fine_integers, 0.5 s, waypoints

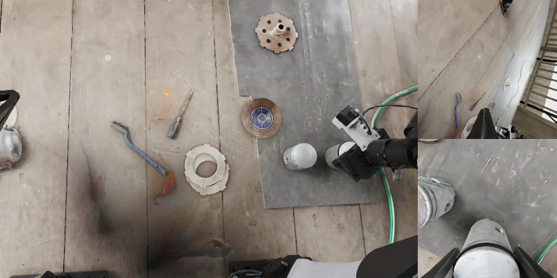R 269 -413 70, 13 11 -98, 58 -81 -2, 67. L 364 277 184, 67 -46 -59, 48 -34 81, 0. Camera 178 21 767, 18 -15 -97, -3 -99 15
26920,-41282,7039,-29167,-9373,-2458,6741,36363,27684,18406,19950,10386,5354,0

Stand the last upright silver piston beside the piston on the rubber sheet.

27389,-41346,4976,-29104,-9319,-2827,2684,36361,27684,18388,19951,10389,5350,0
